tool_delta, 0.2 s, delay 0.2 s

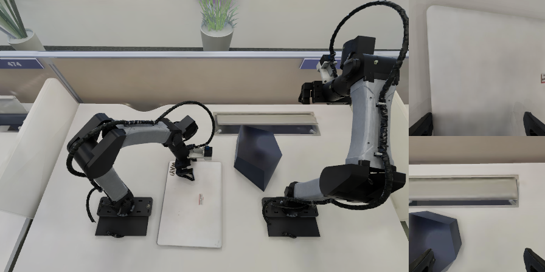R 363 526 458, 0 89 45, 100 0 -1, 93. L -47 797 326, 39 88 -27, -6 -28 -96, 93. Camera 831, 0 86 52, 100 0 0

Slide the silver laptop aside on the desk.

R500500500 L501502502499501501500
